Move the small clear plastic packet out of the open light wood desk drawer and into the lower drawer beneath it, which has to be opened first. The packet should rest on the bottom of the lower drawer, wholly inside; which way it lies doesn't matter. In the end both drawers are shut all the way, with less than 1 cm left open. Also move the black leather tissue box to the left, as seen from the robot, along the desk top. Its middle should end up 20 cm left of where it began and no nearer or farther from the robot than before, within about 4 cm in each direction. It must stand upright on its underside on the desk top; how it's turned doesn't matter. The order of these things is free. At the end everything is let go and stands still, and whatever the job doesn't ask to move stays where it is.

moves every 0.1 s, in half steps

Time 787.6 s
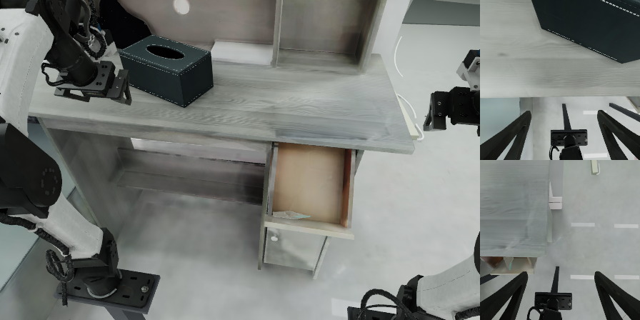C544 R603593367506588548599501486094 L430595395509589544599498484094

L530498499513496499500
L559498496523494499500
L571492493530490501500
L570476497540484499500
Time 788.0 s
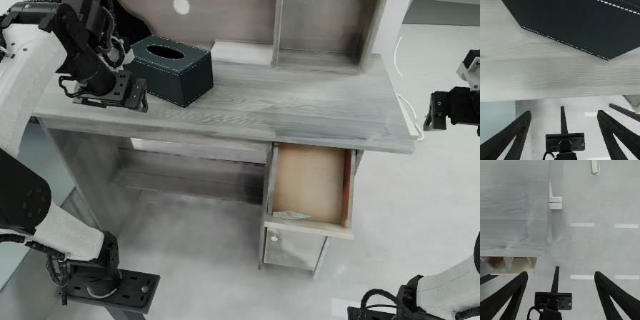C544 R603593367506588548599501486094 L440598393511587548598499480094

L565470506547476498500
L557476512544474497500
L558474515545470495500
L557470518549468493500
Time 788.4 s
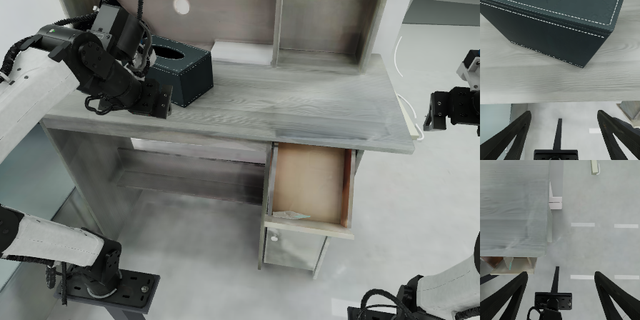C544 R603593367506588548599501486094 L454598391509578562598503482094

L552468518547470494500
L551466520548468491500
L553464524550466490500
L555468523548468491500
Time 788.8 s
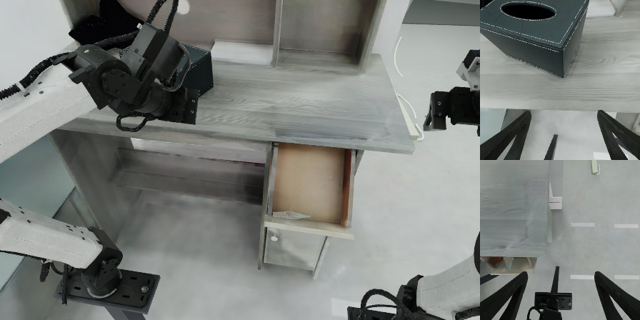C544 R603593367506588548599501486094 L467596391506565576599505488094

L557474535546470492500
L557478546546470492500
L565478547546472492500
L543476537537476491500
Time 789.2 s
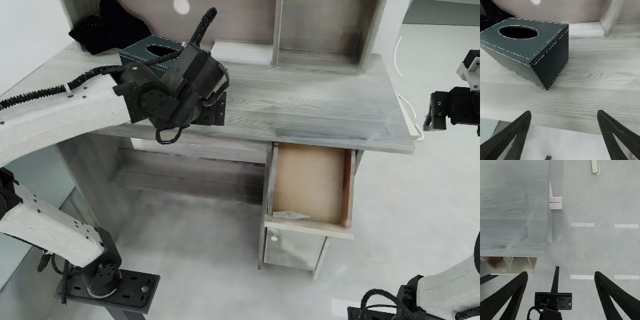C544 R603593367506588548599501486094 L479597396500551586600507495094

L539476542535478490500
L538478551533480491500
L555486560534482493500
L545490547526488496500
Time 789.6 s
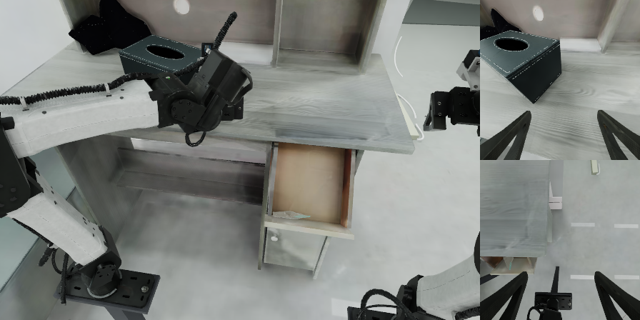C544 R603593367506588548599501486094 L487597403496540592600504503094

L541488553523490497500
L536484561523490497500
L542488576521490498500
L530484563519492499500
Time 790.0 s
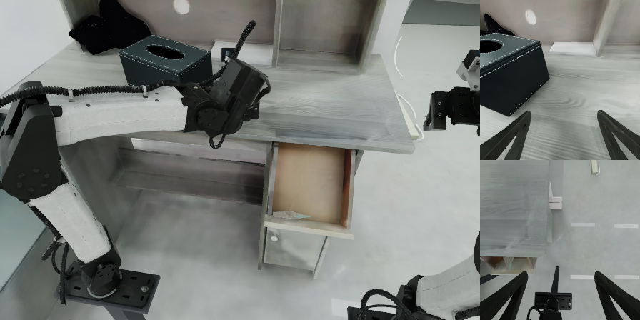C544 R603593367506588548599501486094 L495602411495535594600505504094

L523472568519492494500
L526466574519492492500
L532472584519492494500
L526480569514494497500
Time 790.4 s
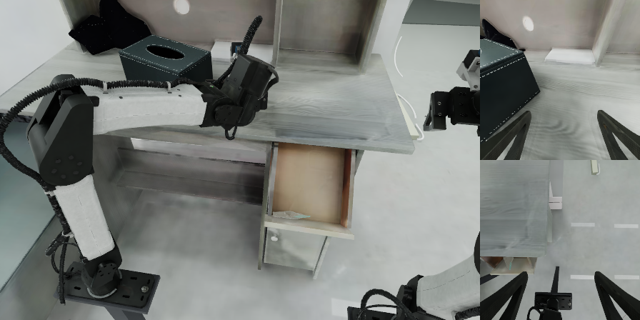C544 R603593367506588548599501486094 L499602421492530595600504507094

L521484558512496497500
L521478552511498495500
L521476552513498495500
L519484546509498496500
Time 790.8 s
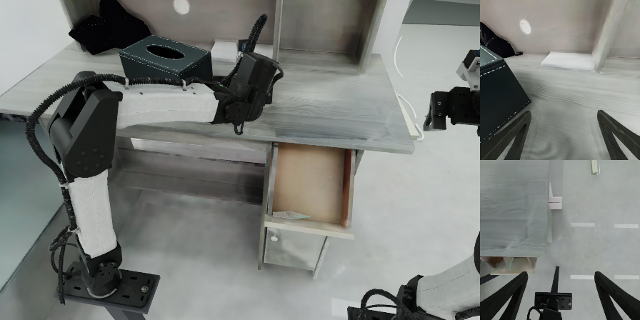C544 R603593367506588548599501486094 L502602428491526596600504508094

L518486538507500497500
L516484534507500497500
L513484531507500495500
L512486530507500495500
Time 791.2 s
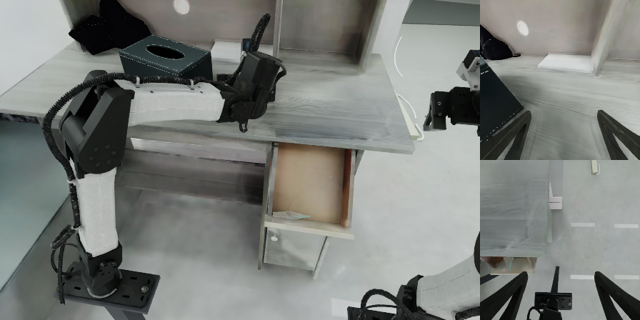C544 R603593367506588548599501486094 L504602432491525596600503509094

L512488530505500496500
L512488530506500498500
L511488526
L506488521
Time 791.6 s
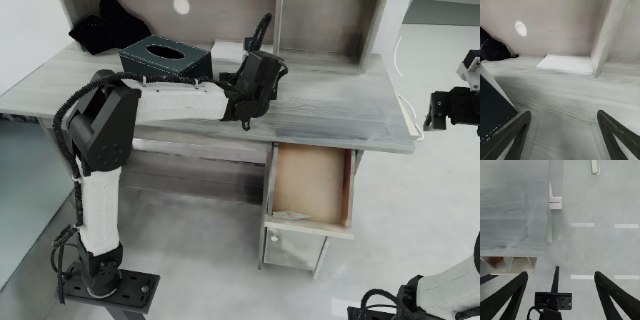C544 R603593367506588548599501486094 L505603434490524597600503509094

L504488516
L504486516
L504486516
L503486514
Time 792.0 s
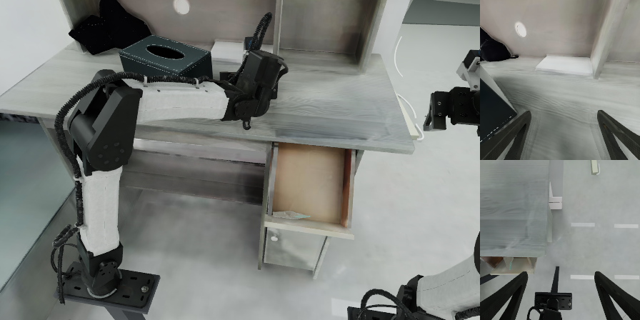C544 R603593367506588548599501486094 L506602435491524597600503509094

L503490512
L500494506
L502498504
hold
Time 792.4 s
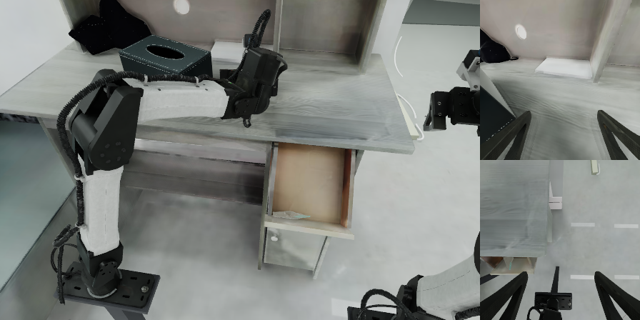C544 R603593367506588548599501486094 L506601436491523597600502509094

hold
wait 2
R475510486502496504495 L491504510
R448518474500492506495 L484508519
R429522464502490510500 L478512526
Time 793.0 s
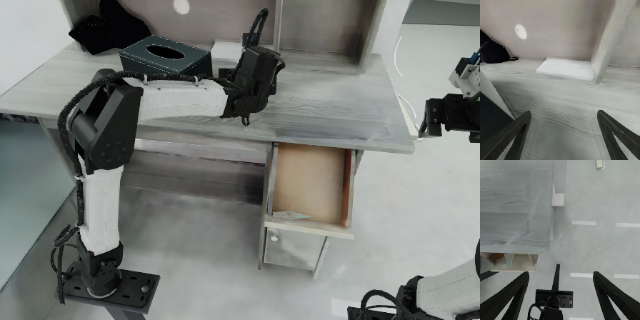C544 R599597365503589545599502489090 L504601438491522597600501509094

R421512459508492510493 L474516526
R423510458509494511495 L472518522498506501500
R424514462510496513500 L472522516498508501500
R426518467508496514493 L464524508497512503500
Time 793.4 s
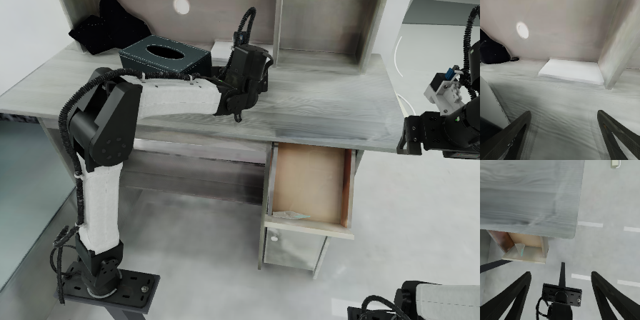C544 R586600357495588547600507497083 L499603443491523597600501509094

R427524469508498514495 L460510501499514503500
R430522472507498512495 L457492496502516499500
R432526476507500512493 L446486494500514500500
R435530483507502512495 L434486497501510502500
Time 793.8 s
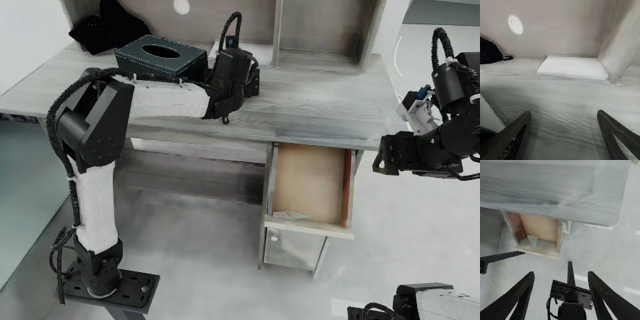C544 R572606351486588546599513506074 L495605444500524597600501500094

R439536488507504512500 L433486495501508502500
R444542495509506511495 L435486494502508499500
R445544503510506513495 L437486493502508499500
R447542508512506513500 L439484493502508499500
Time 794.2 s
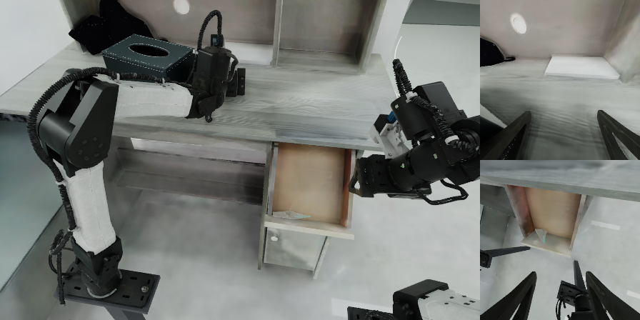C544 R562616348479588543598518510069 L487606446505525597600501495094

R449544518512506513500 L436484491502506499500
R448548526512506513500 L436484491502506499500
R451548528512506514500 L437484489504506498500
R450550531514504514495 L437484489504504498500
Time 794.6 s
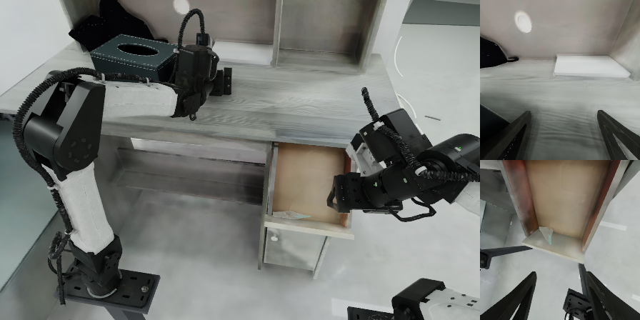C544 R554627348475587542597521512068 L479606447508525596600501491094

R450548536514502514495 L439482488504504498500
R450546536514502514500 L443482488
R462528535513504510500 L456482488506504498500
R467522531513504510495 L472482485
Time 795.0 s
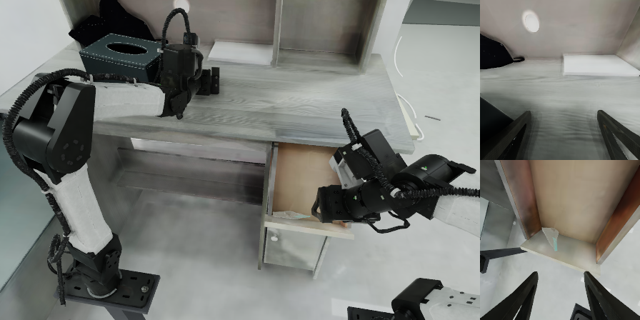C544 R548636350471586543596525515064 L473606448510526596599502489094

R471516529513504510495 L482482483
R473520524509502507500 L485484484
R476520521507502506500 L484482483
R480516519507502506500 L484484483
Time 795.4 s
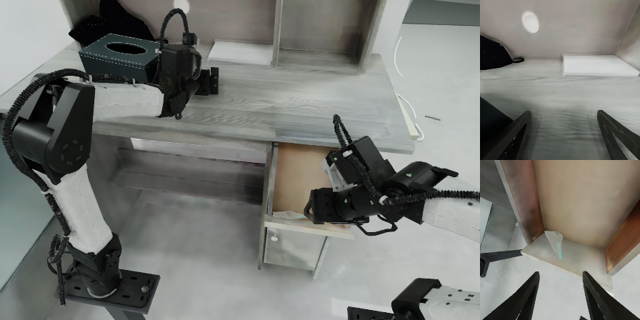C544 R544640352469584545595527516061 L473606447511525596599501488094

R483512516507502506500 L484482483
R484510515507502506500 L486484486
R484510513504502505500 L491484493
R483512511504502505500 L495490498
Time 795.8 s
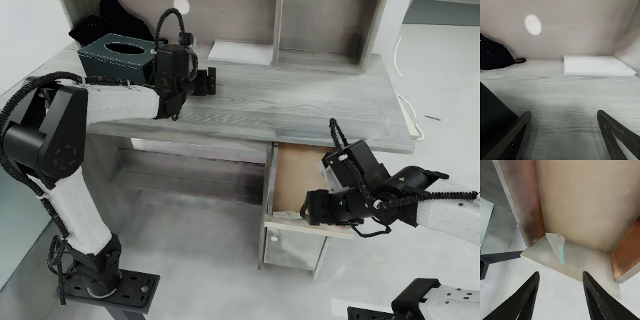C544 R542642354468583545595528517061 L471604446512524596599501488094

R485512510504502505500 L496494502
R488508507 L498494501
R492502507 L498496501
R494498507 L498496501
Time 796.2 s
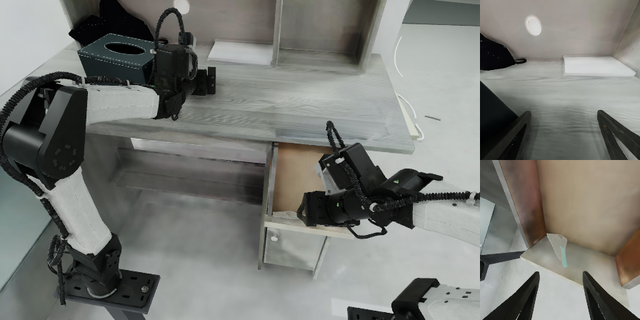C544 R541643354467582546594529517061 L471604446512524596599501488094

R496500506 L498496501
R498500505 L498496501
R498500505
hold
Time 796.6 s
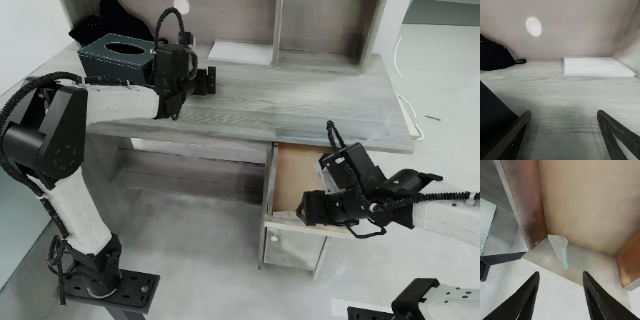C544 R541643355466582546594529517061 L471604446512523597599501488094

hold
hold
hold
hold
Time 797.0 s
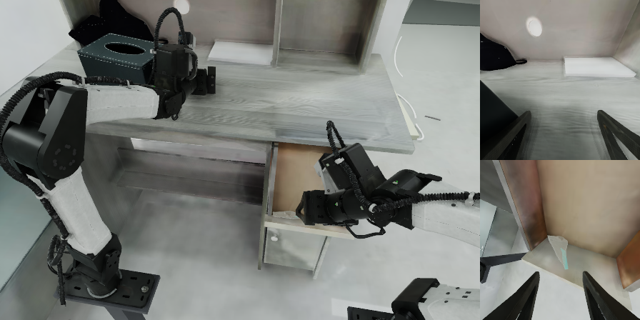C544 R541643355466581547594529516061 L471604446511523597599501488094

hold
hold
hold
R490524513 L475496502500496500500
R481548527 L451494502500490500500
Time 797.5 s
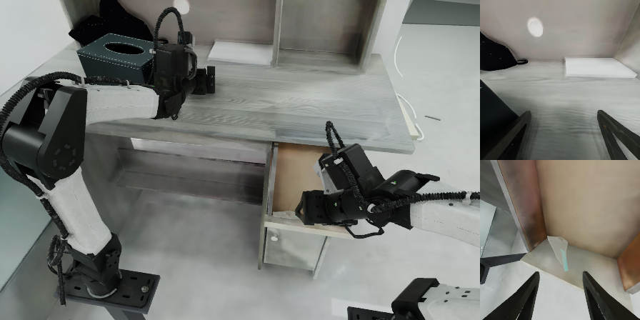C544 R540645356467582547594529516061 L470603446510523597599501489094

R475560534500502500495 L431496500498492501500
R473550539503502501495 L422504499
R472528542509502505500 L426516498494502502500
R472520542509500507500 L434524497493508503500
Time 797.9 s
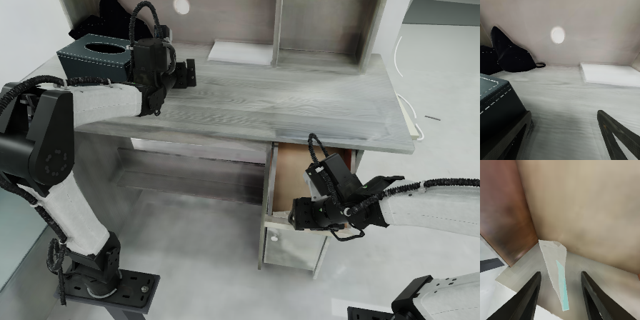C544 R537656360469584544595527515056 L455599447504520598600499496094

R482508529509500507500 L445528497491508504500
R489500520507500506500 L452526498493504505500
R494494511506500504495 L476526499493506505500
R497494508503500503495 L497526499493508505500
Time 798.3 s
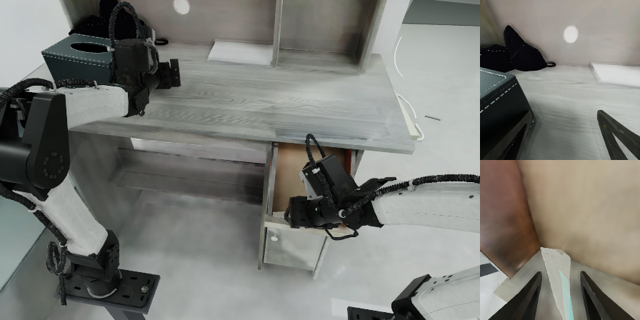C544 R535657362467582547595529515053 L446600447502520598600499498094

R500498504501500502490 L508526499493508505500
R501500502500500500490 L508526499493508503500
R501500502500500500490 L508526499493508503500
R500500500500500500490 L508526499493508503500
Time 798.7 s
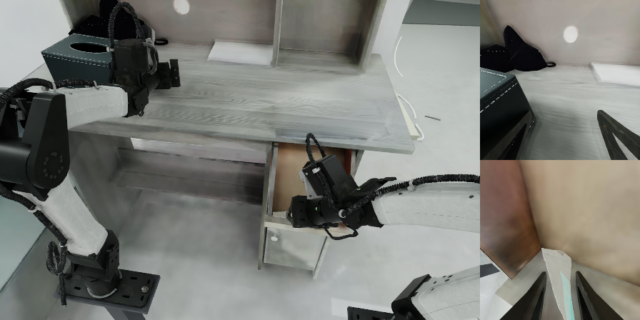C544 R535656362467582547594529516039 L446600446502520598600499498094

R500500500500500500490 L508524499493508503500
R500500500500500500490 L508522499493506503500
R500500500500500500490 L506516500494504502500
R500500500500500500490 L506514500494504500500
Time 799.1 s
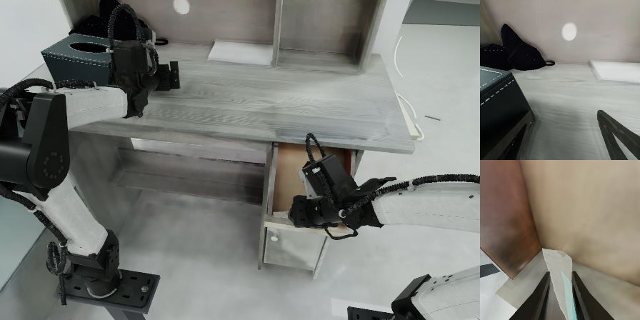C544 R535656362467582548594529516030 L446601446504521598600500496094

R500500500500500500490 L506514500494502500500
R500500500500500500490 L506512500
R500500500500500500495 L504510500
R500500500500500500495 L505506502
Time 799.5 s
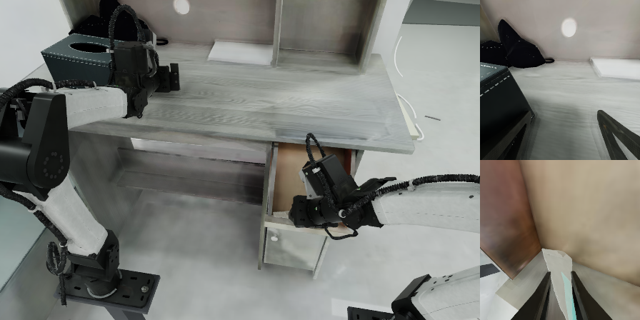C544 R535656362467582548594529516028 L446602446504523597600500496094

R500500500500500500495 L520492479
R500500500500500500505 L536484455
L541476440
L550466428502504499495
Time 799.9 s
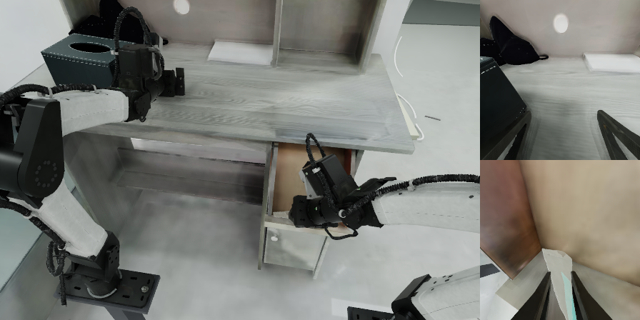C544 R535656362467582548594529516028 L452602440508526596600501492093

L547464429499504498495
L546476427496504500490
L530490447494500500493
L533498448491502499490
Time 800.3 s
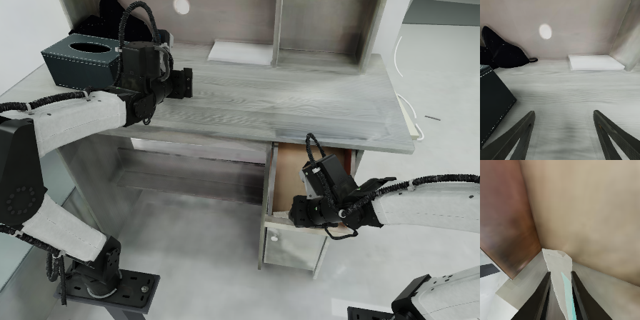C544 R535656362467582548594529516028 L461598431514526595599502485081

L536500444489504500490
L550496432489508500490
L538490444493506499491
R506484493 L534488445493504499490
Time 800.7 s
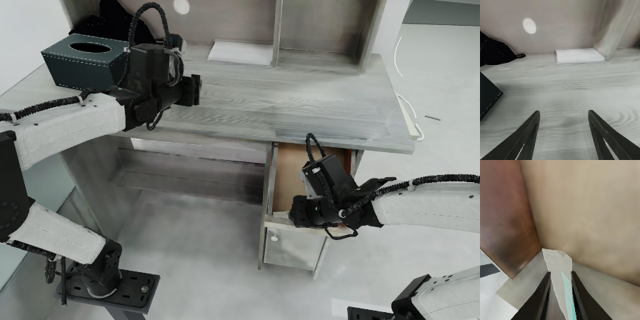C544 R535656362467582548594529516028 L469598422522532592597502477067

R509468485 L535490443491504499490
R513454480 L550484432489508500490
R514454481 L536476446495506498490
R514446481 L528470446497504497490
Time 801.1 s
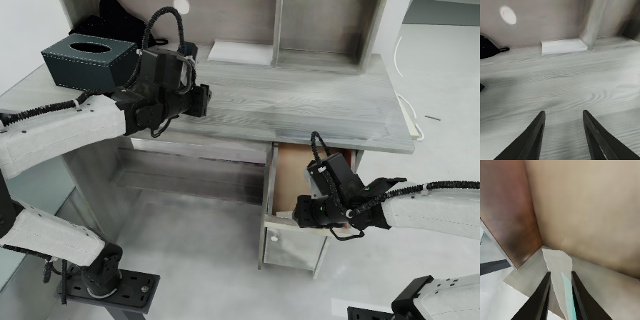C544 R537653360467582547594529516028 L478601413529539587595503468052

R514440481 L525468440498504496490
R514428481 L536468425497508497490
R510434487 L524466443500504496490
R521438483501498497500 L515470442498504496490
